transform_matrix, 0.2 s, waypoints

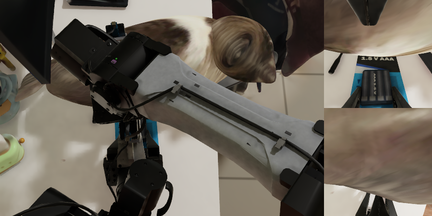R 369 41 111, 30 0 -96, -3 -100 -1, 0. L 340 41 14, 89 -13 -45, -14 -99 1, 46. Camera 98 34 727, 38 -7 -92, -19 -98 0
right matrix: 0.955 -0.030 0.296 0.369 -0.030 -1.000 -0.004 0.041 0.296 -0.005 -0.955 0.111; gripper: 0.000
left matrix: 0.443 -0.138 0.886 0.340 -0.057 -0.990 -0.126 0.041 0.895 0.005 -0.447 0.014; gripper: 0.046

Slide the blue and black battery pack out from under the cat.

right matrix: 0.947 -0.046 0.317 0.379 -0.043 -0.999 -0.019 0.035 0.318 0.004 -0.948 0.107
left matrix: 0.457 -0.138 0.879 0.317 -0.070 -0.990 -0.119 0.047 0.887 -0.007 -0.462 0.015; gripper: 0.001
